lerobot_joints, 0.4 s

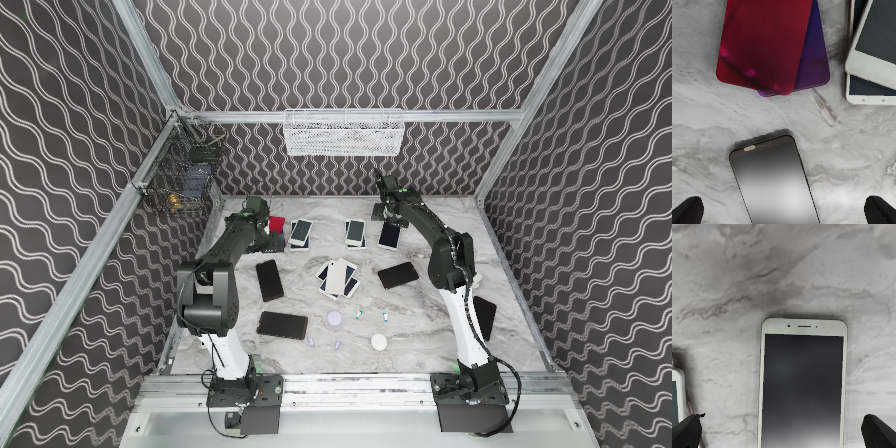R joints 21 142 133 -58 14 34, 550 -148 81, 42 -10 -90, -28 -96 -2, 89. L joints -3 103 78 -46 -1 -5, 407 292 109, 32 2 -95, 6 -100 0, 89. Camera -116 61 900, 62 -1 -78, -1 -100 0
{"right_j1.pos": 21.2, "right_j2.pos": 142.5, "right_j3.pos": 132.5, "right_j4.pos": -57.5, "right_j5.pos": 14.2, "right_j6.pos": 33.5, "right_grip.pos": 99, "left_j1.pos": -3.5, "left_j2.pos": 103.0, "left_j3.pos": 78.5, "left_j4.pos": -46.2, "left_j5.pos": -0.6, "left_j6.pos": -4.8, "left_grip.pos": 99}

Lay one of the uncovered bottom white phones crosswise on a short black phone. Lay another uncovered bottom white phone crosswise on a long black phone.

{"right_j1.pos": 20.9, "right_j2.pos": 141.8, "right_j3.pos": 128.9, "right_j4.pos": -60.6, "right_j5.pos": 13.0, "right_j6.pos": 34.2, "right_grip.pos": 100, "left_j1.pos": 12.6, "left_j2.pos": 83.1, "left_j3.pos": 52.7, "left_j4.pos": -43.2, "left_j5.pos": 3.7, "left_j6.pos": 9.6, "left_grip.pos": 100}
